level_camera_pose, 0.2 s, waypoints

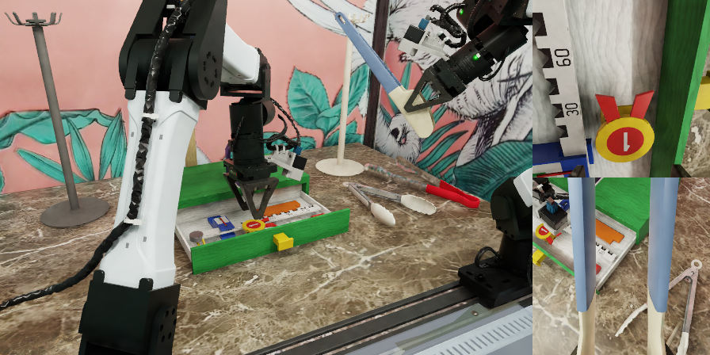R 272 152 718, -66 70 28, 47 10 88, 39. L -26 330 646, 5 99 -13, 44 -14 -88, 53. Camera 410, 0 38 92, 100 0 0
R568538429434570528547510588039 L493583412505599487544486412053

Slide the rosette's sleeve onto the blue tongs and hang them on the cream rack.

R568538429434570528547510588000 L494584412506599488544486411053
